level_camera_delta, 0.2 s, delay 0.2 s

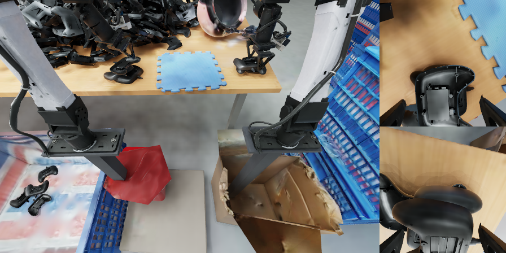R 285 369 622, 4 100 -4, 17 -4 -98, 92. L -267 333 609, 27 92 27, 88 -12 -47, 92. Camera 418, 1 81 59, 100 -1 0

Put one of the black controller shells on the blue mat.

R500500500500500500488 L500500500
